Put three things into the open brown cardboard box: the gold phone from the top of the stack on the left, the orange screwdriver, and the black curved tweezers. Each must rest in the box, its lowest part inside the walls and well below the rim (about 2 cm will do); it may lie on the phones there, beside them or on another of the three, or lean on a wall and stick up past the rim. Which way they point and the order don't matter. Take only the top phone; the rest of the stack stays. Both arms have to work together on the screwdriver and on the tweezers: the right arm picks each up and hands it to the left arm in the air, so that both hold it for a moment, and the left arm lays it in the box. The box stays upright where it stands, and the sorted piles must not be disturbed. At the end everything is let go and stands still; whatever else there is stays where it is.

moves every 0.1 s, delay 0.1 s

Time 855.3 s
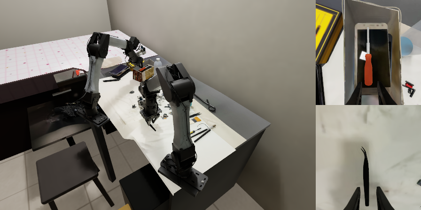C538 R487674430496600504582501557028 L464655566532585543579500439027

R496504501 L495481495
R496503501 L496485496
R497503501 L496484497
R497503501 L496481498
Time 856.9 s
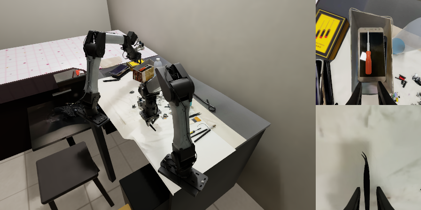C538 R487676431495600506582500557028 L462647564533584543579500439027

hold
hold
R500500500500500500472 L504497493497500497509
R500500500500500500472 L507493486495500493509
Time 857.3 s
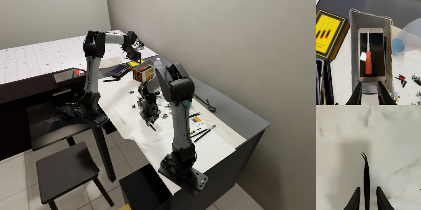C538 R487676431495600506582500557019 L462646564533584543579500439029

R500500500500500500489 L513486475492500488505
R500500500500500500493 L517481467489499484500
R500484497500500500493 L519482460486499481500
R501468495500500500493 L521487457483499481500
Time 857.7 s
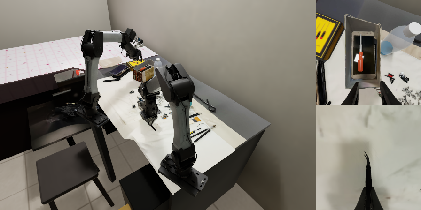C538 R487676431496600506582500557008 L465638558545580540578486439035

R500453491500504508493 L522492455481500481500
R498440491502509517493 L523493454481500481500
R497442494503514524493 L524492453481500480500
R499451496500517528493 L524489454481500480500
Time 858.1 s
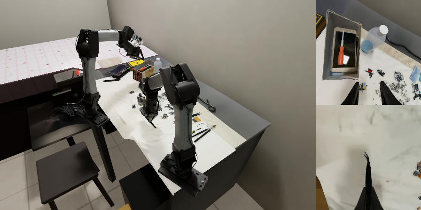C538 R486665429489599508583505556008 L470633548558576531575466443035

R502462503498517530493 L525488457483500479500
R503467510496517531493 L525488458484500478500
R504465525498516532493 L523492457484500478500
R503462536500516533493 L523493457484500478500
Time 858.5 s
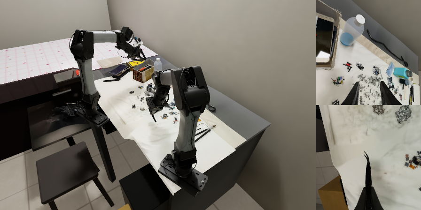C538 R490656431466593511588527539008 L475628534571567520566444450035

R502459546503515534493 L522494459485500479500
R501460550505515534493 L521495461486500479500
R502462549505514535493 L519495464488500480500
R502460549505514535493 L518495466489500481500
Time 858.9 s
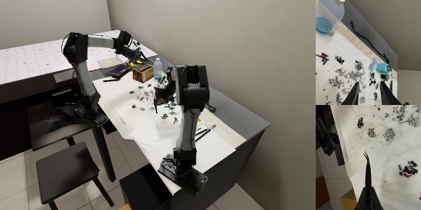C538 R495648444442579521581554521008 L479627519584553512553425461035

R504457551506514535493 L517494469490500482500
R505455553507515535493 L517493471490500482500
R506455551507514533493 L515494473490500483500
R507455549507514532493 L515494474491500484500
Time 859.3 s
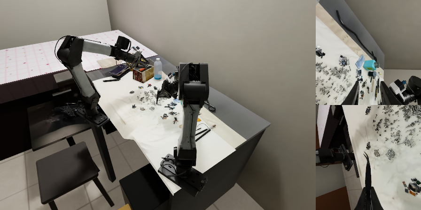C538 R497643456428562532567573510008 L483626511590542508542415468035

R507456546507512529493 L514494475492500485500
R508457543508511527493 L513493475492500485500
R508460538507509524493 L512493476492500485500
R508464533507509523493 L511494476492500485500
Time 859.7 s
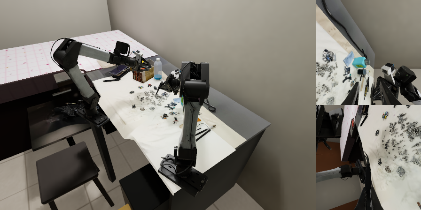C538 R499636468421542544549587503008 L486625502595530505531408476035

R509468529506508521493 L511494477492499486500
R510470527505508520493 L510494477493498486500
R511468528506507518493 L509493479493498486500
R512468527507507518493 L508493480493497486500
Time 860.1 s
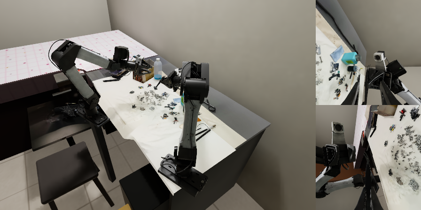C538 R501632477420528553532595499008 L489625493598519501519403483035

R512468527507508518493 L509492482493497486500
R513468527507508518493 L510492482493497486500
R513468525507508516493 L512492484493497485500
R514468523507508515493 L515494486493496486500
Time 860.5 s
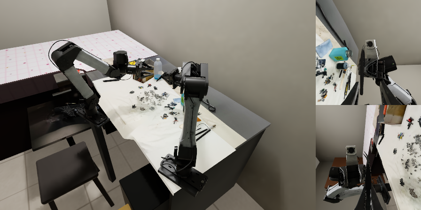C538 R503629485421514559516599497008 L491623486600508500508401490035

R513469519507507511493 L521498491494496490500
R512471516508506508493 L525498493496496493500
R511473512508505505493 L524497499498496495500
R510474509508504502493 L524494503499496496500
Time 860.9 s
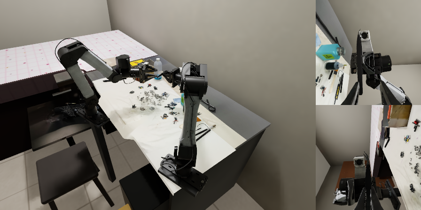C538 R504627488423507563505600495008 L498623481600501500501400495035

R507476507508503501493 L518494504500497496500
R505478506508501500493 L514496501500498497500
R500479504508500500493 L510497498500500497500
R499480504508500500493 L508497496500501497500
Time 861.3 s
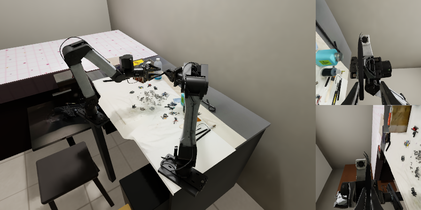C538 R508626490425505566503600496008 L502622484600500505500400495035

R499483503507500500493 L507499495
R498487502505499500493 L506503493
R498491501503499500493 L506506492498503500500
R498494500 L506509492498503501500
